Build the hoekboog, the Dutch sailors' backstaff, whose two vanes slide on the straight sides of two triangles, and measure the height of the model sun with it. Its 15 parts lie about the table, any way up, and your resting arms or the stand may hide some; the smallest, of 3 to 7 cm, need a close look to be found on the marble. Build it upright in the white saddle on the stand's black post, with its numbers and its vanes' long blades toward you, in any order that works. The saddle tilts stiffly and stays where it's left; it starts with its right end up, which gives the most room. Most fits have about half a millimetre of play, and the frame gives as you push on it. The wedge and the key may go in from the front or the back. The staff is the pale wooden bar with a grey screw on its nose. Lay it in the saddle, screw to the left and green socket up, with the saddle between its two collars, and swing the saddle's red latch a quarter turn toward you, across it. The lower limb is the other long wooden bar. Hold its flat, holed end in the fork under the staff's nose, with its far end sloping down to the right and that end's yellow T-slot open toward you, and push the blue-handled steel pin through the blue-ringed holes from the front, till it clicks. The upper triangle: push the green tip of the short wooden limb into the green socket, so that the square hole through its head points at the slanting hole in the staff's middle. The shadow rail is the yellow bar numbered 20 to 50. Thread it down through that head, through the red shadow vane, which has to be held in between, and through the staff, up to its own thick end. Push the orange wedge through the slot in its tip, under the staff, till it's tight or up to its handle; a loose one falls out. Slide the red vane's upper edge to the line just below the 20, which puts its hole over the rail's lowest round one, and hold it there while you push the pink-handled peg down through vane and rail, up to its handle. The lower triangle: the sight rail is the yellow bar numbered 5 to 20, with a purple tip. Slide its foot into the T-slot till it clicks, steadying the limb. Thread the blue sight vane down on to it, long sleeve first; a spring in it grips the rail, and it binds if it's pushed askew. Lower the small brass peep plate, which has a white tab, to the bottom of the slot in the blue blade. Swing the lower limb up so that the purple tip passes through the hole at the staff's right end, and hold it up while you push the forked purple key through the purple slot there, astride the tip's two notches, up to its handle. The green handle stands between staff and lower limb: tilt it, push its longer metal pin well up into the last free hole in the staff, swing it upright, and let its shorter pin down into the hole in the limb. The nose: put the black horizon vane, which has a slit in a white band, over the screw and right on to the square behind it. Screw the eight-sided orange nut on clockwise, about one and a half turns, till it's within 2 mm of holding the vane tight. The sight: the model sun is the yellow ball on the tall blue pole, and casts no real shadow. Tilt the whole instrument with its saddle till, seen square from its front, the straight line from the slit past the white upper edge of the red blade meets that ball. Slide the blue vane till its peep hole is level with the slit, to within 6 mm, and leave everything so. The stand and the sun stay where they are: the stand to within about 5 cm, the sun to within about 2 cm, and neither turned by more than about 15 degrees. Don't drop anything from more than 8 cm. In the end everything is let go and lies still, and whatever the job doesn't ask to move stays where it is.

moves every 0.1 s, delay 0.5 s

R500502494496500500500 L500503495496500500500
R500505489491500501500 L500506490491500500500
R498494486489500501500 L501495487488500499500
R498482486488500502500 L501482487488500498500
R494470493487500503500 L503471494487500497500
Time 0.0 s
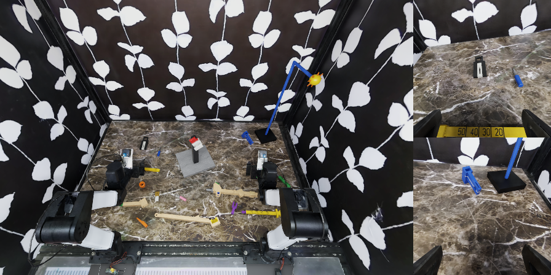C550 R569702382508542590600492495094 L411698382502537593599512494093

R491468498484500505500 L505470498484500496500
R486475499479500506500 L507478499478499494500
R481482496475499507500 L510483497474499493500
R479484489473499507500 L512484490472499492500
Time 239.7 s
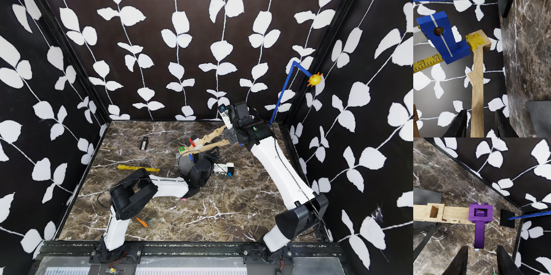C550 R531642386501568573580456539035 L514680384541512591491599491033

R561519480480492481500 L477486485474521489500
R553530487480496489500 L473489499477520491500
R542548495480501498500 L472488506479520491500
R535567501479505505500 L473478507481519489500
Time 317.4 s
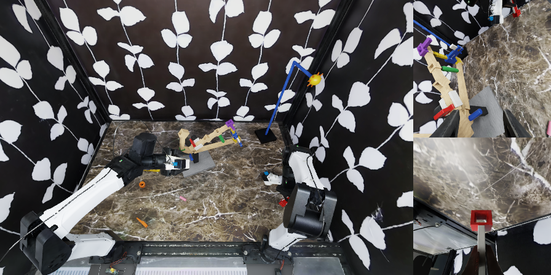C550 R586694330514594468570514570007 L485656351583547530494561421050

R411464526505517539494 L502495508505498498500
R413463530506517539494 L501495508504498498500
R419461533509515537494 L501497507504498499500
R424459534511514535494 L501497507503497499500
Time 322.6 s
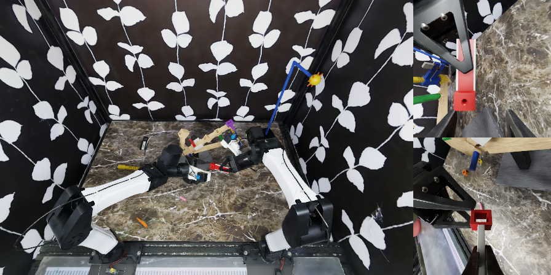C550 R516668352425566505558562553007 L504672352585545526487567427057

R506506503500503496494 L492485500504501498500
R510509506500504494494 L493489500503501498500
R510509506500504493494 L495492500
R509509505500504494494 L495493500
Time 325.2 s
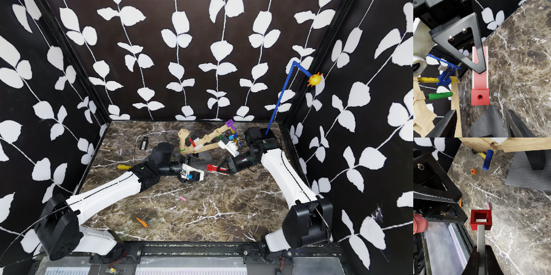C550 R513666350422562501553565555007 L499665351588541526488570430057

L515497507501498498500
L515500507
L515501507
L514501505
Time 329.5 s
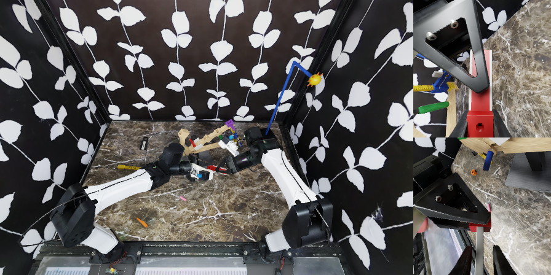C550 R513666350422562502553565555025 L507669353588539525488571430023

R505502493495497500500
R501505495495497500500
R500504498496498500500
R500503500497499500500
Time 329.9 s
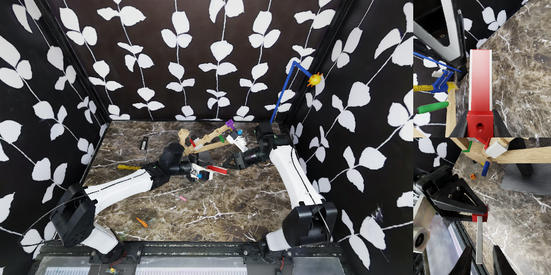C550 R521658352421561507554563556025 L507669353588540525488571430023

R500503501
R500502501
hold
hold
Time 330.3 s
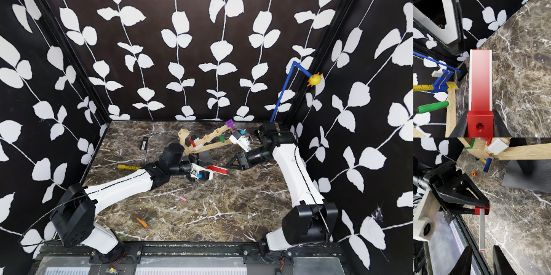C550 R523657350421562504553564556025 L507669353588540525488571430023

hold
hold
hold
L496497502505499500490
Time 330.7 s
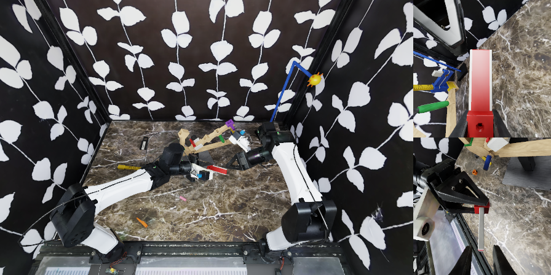C550 R523658350421562502552565555025 L507669353588540526489571430023

R499500500 L492494504510497501490
L482489504519495502490
L474483504526493502490
L463475502534490503490
L456471503538487503490
L448468501537483502490
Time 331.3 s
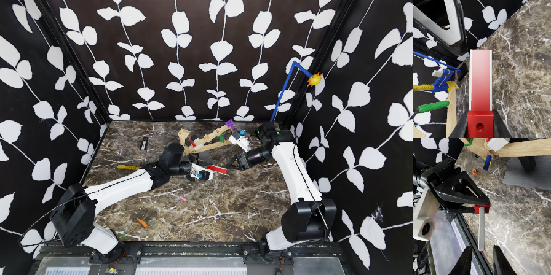C550 R523658350421562502552565555025 L507669354588540526488571431023

L445466501535479499490
L444458497528476491490
L444452494521473483490
L446444487515475474490
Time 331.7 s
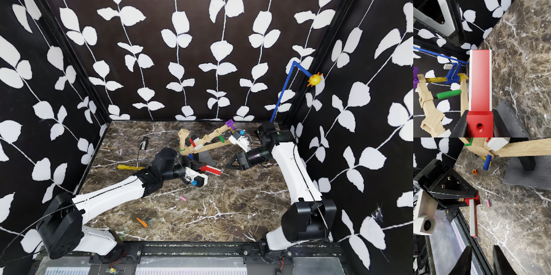C550 R523658350421562502552565555025 L499667353584536540488584448023

L449440482511477467490
R498496508504505499508 L457443480511484467490
R496493517508509498508 L463447480512489470490
R489477522516516499517 L478453485518496480490
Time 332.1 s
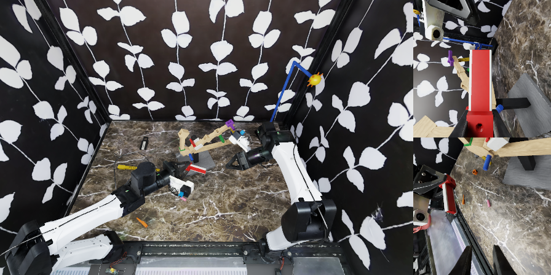C550 R523658350421562502552565555025 L482659350575519563497597474023

R483463521522520500513 L491455486523501489490
R475445514525523508516 L503459490528503498490
R471432511525524515510 L511465493531504505490
R468431503519521523505 L512471496531502508490
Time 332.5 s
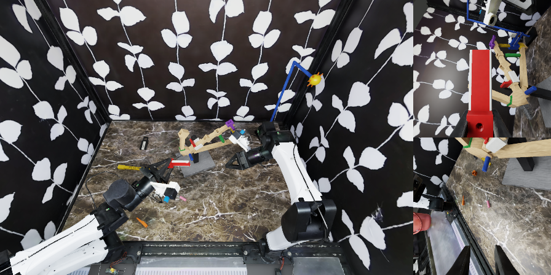C550 R522658351421561504554565554031 L468641343563489577526596492023

R466431497514517529500 L511471495531502508490
R468438489507512532500 L508470493530501506490
R470441483503508533500 L505468492529501505490
R473449483497504531500 L503470493526500504490
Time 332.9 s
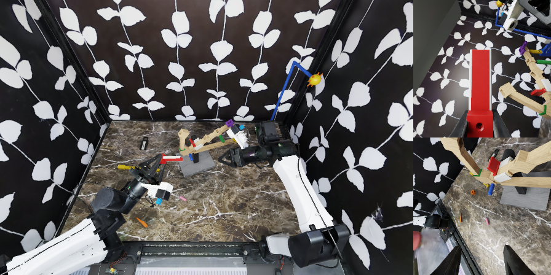C550 R515646352421555526559557558052 L465628340560467573536593511023

R475457484494500528500 L501473495523500503490
R477471491491499523500 L500480497516499502490
R478482495489498518500 L500486499511499500490
R484489499493499512500 L499488498507500499490
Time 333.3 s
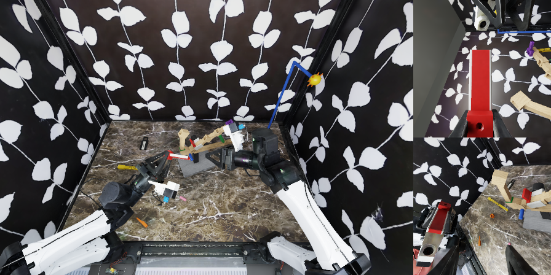C550 R503629345413531538548564559055 L470627342566460564525592532023

R489494503496501507500 L498489498505500498490
R494495505500502504500 L496488498505500498490
R497495506502503503500 L496488498504499498490
R499495507503504503500 L497489499504499498490
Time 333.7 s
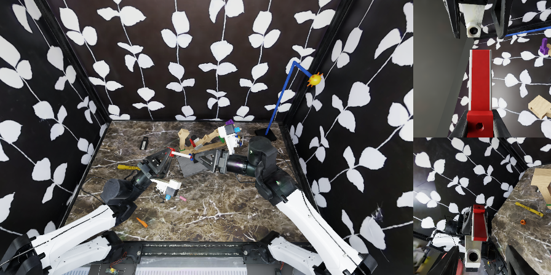C550 R494621337406513531528579554055 L472623343568454556520586547023

R499494506503504503500 L497490499503499498490
R499495506503504503500 L497492499503500498490
R499495506504504502500 L498496500
R500496506503503502500
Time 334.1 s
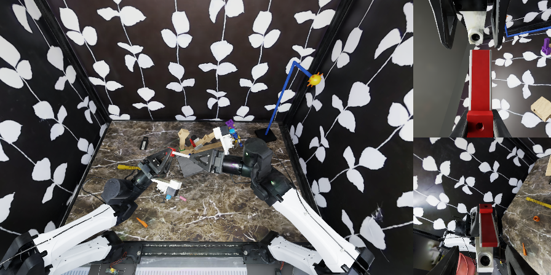C550 R491621335404510527522585548055 L472623342569453555520585549023

R501496505503503501500
R501498503
R501500502
hold
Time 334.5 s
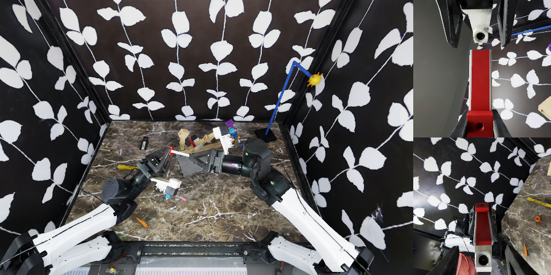C550 R490620335404509527521585548055 L472620342568450554521583551023

hold
hold
hold
R497499501501500501500
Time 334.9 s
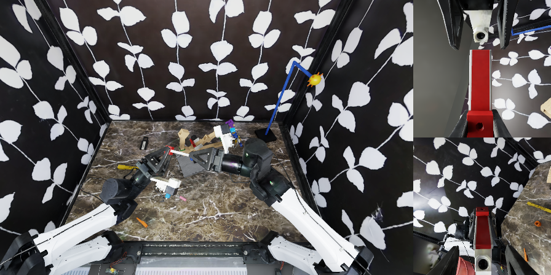C550 R490619337405507530521584549055 L471620342568449553521583552023

R495496503502501502500
R489497505502501502500
R484499507
R487499506
R488498505
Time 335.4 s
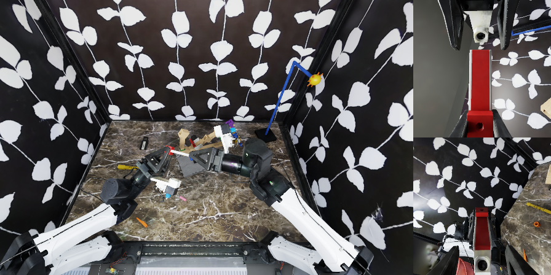C550 R490619337405506530522584550055 L472620342568449553521583552023

R490495504
R491494503
R491494504
R492493504
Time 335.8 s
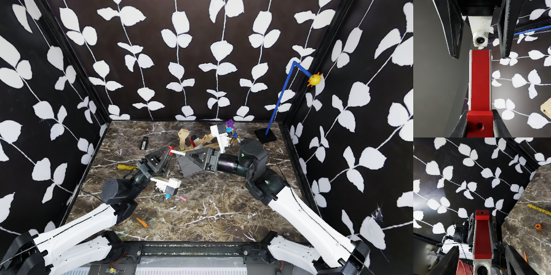C550 R487620338405506530521584551055 L472620342568449553521583552023

R491492504
R493490503
R494489502501499502500
R495488501
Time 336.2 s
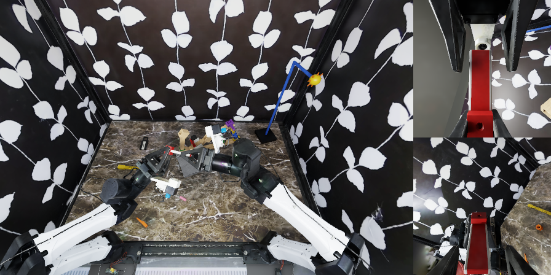C550 R483621339405506531522584550055 L472620342568449553521583552023

R496487500502499503500
R497487499501499502500
R498487499
R499488499
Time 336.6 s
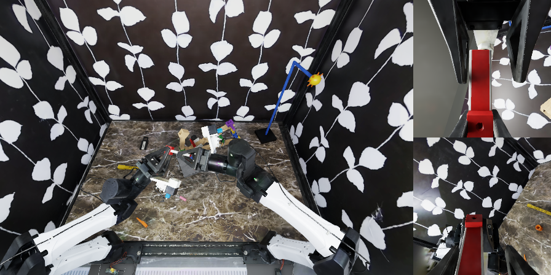C550 R481623340405508531523584550055 L472620342568449553521583552023

R499490499
R499491499
R499492499
R500496499
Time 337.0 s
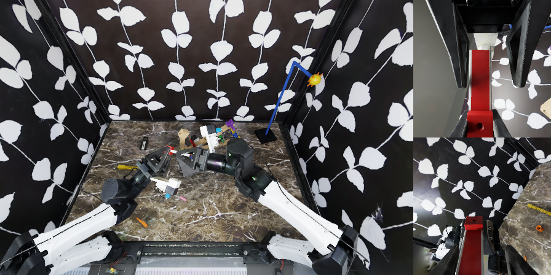C550 R480623340405507530522584550055 L472620342568449553521583552023

hold
R500502500
R500502500
hold
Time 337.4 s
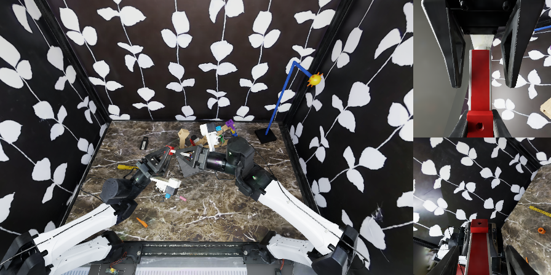C550 R480620340405505530521583551055 L472620342568449553521583552023

hold
hold
hold
R500500500501500501460
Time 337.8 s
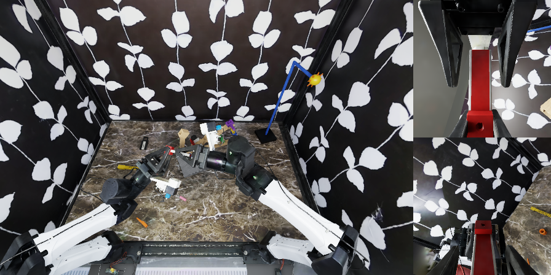C550 R480620340405505530521583551055 L472620342568449553521583552023

R500500500501500501460
R500500500501500501465
R500499500501500501478
R500500500501500501478
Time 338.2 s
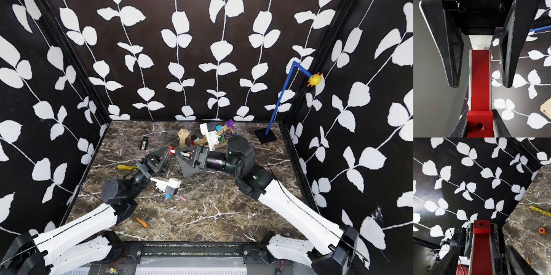C550 R480620340405506530521584551055 L472620342568449553521583552023

R500500500501500501478
hold
hold
hold
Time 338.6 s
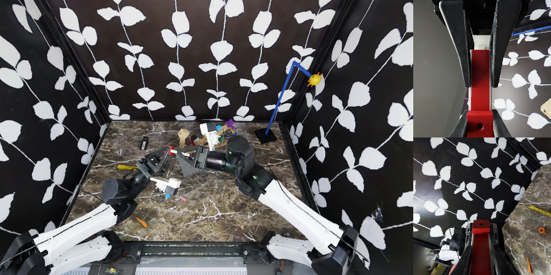C550 R480620340405506531521584550024 L472620342568449553521583552023

hold
hold
L500500500
L499500500
L498500500500500500519
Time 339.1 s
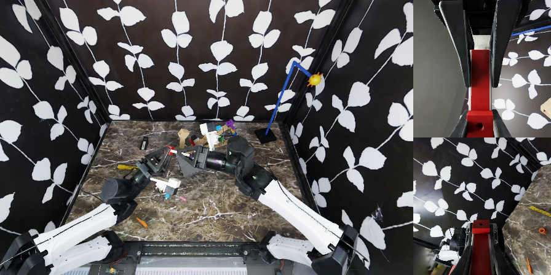C550 R480620340405505531521584550024 L471620342568449553521583552023

L498500500500500500519
L499500500500500500517
hold
R500502499
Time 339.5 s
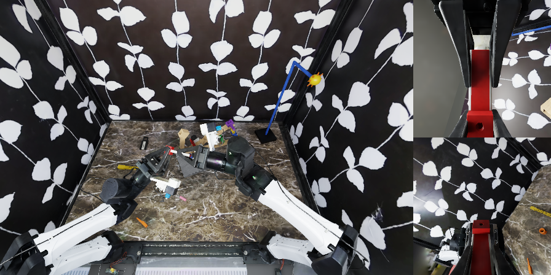C550 R480620340405505531521584551024 L471620342568449553521583552023

R500502499
R500502499
R500502499
R500502499
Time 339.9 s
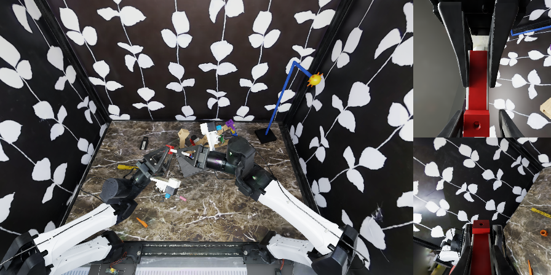C550 R480619340405504531520583552024 L472620342568450553521583552041

hold
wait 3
R501498500
R501498500
R501498500
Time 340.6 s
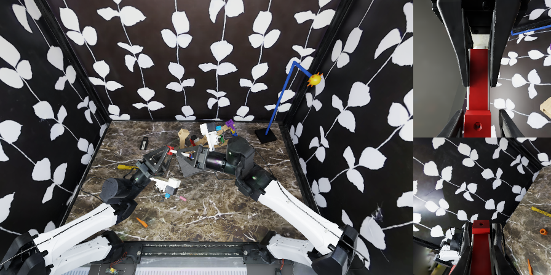C550 R479620340405505530520584551024 L471620342568450554521583552041

R501497500
R501497500
R501498500
R501498500
R501498500
R501498500
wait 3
L496502498
L493504496
L488509491
L488516490
L490518491
L492516493
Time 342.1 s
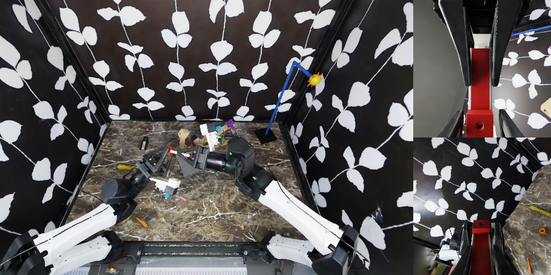C550 R480620340405505530521584551024 L471620342568449553521583552041

L495514495
L496514496
L497514497
L497514498497500502500
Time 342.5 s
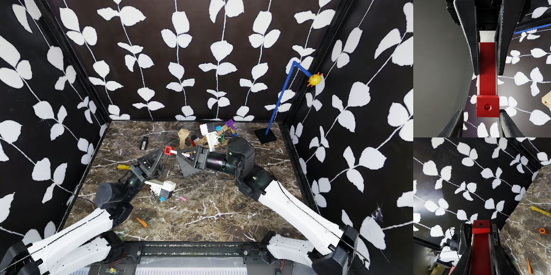C550 R480620340405505530521584551024 L467621339567448553521582554041

L496513498497500501500
L496513498
L499512500
L501511502498501502500
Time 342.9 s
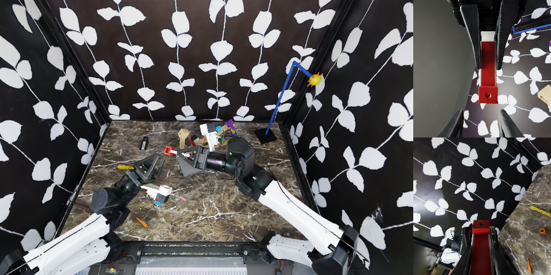C550 R480620340405505530521584551024 L464623337567447552522581554041

L502509502
L502509502
L502508501
L502509502
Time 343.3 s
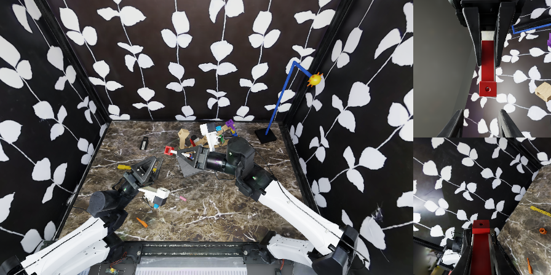C550 R480620340405505530521584551024 L462624335567447553522582554041

L502507502
L501504501
hold
hold
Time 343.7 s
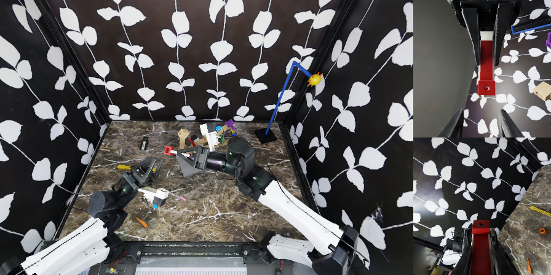C550 R480620340405505530521584551024 L462624335567448552522582554041

R506503502506501498490 L499506509492500498500
R512507503512502496490 L499511518484501496500
R527517508521504492490 L496517533472500493500
R538530513527506489490 L494520546464498491500
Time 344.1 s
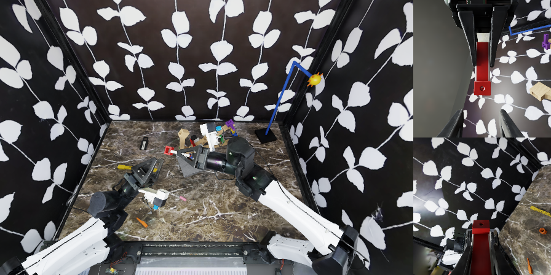C550 R480620340405505530521584551024 L462626335568449553521582553041

R548542518531509485490 L489518554459495487500
R552546519534509484490 L485517556457493483500
R554544520537510484490 L481520554457491481500
R554541519538509484490 L477523552457489480500
R553538518539509484490 L473521547460487478500
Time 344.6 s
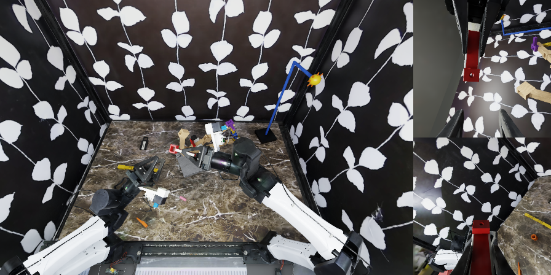C550 R486620342406503535525575561024 L462631340568457560524589538041

R553536518539509483490 L471522545461485477500
R552535517537509484490 L468524540463483476500
R550534516534509484490 L466524537464481475500
R542535514526507486490 L463524532466479474500
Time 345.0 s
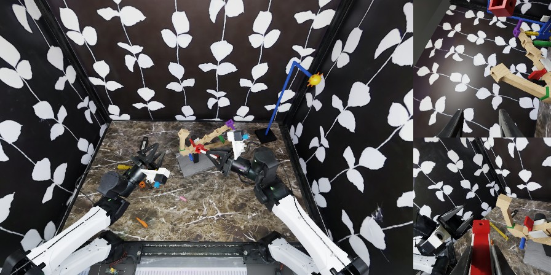C550 R506633350414503551546547575024 L458638357558478578535594500041

R536535513519506489490 L461523529468477474500
R524532509509504493490 L459523524470475474500
R517530506501502497490 L457523521471474474500
R507519501 L456523516473472475500
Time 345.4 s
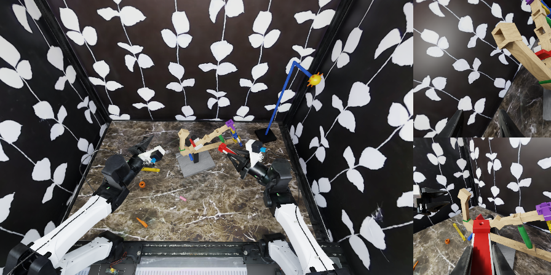C550 R527644357424496565565511576024 L449645372543501590555579473041

R502516499497499500490 L455522513475470475500
R499515498496499501490 L455522508477469476500
R499516498494499501490 L455522504478468476500
R499518498493499502490 L457523501478468476500
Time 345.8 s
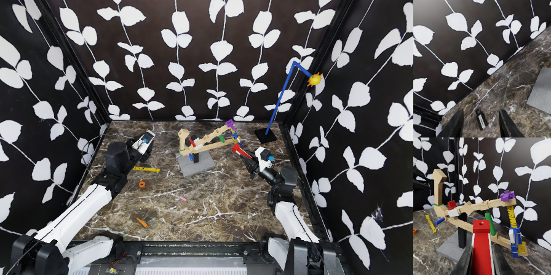C550 R540655363431493572572492569024 L437653381524524594579551466041

R499518499493499502490 L460523500478469476500
R500516499494499502490 L466527501477471475500
R500510500496500501490 L471531502476472475500
R500504500 L476535502475473474500
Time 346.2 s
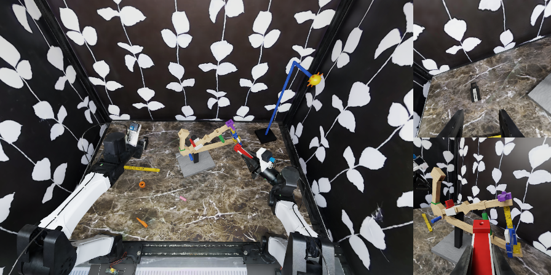C550 R541655363431491572572488568024 L423661386505546589596523483041

L479536501474474473500
L480535498474474473500
L481534495475473473500
L483533491475472474500
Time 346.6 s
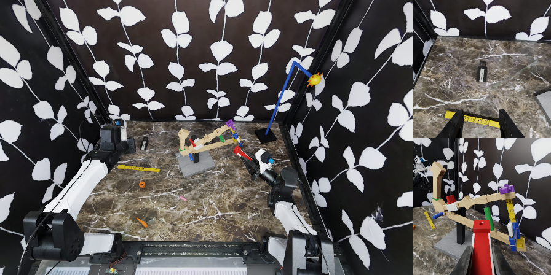C550 R540659363430494572572491569024 L410669387492565575599498512041

L485532488475471475500
L486530486475470476500
L487529484474470477500
L487528482474470478500
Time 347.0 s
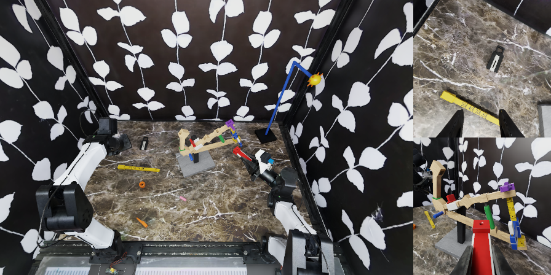C550 R540659363430494572572492569024 L401681390492584554588481543041

L488526480474470479500
L490524479475471481500
L491522479476472482500
L493518482479476484500
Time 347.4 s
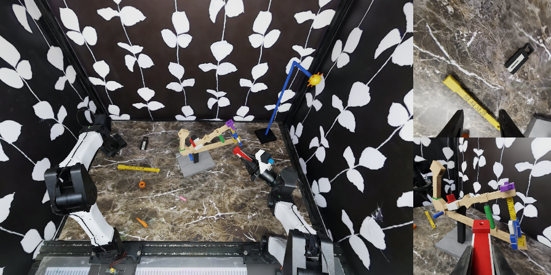C550 R540659363430494572572492569024 L393691389501595531565476572041

L493516483481479486500
L496511487485486490500
L497508491489491493500
L502503492493496496500
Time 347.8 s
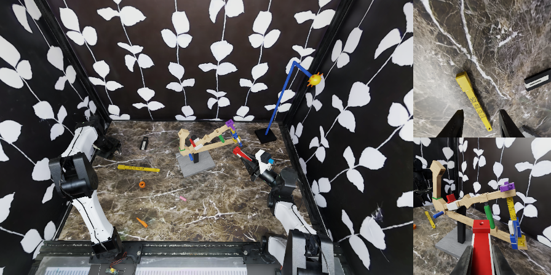C550 R540659363430494572572492569024 L387700387512598513534484592041

L504501492494498497500
L504500492495500497500
L504500492495500497500
L504500492495501497500
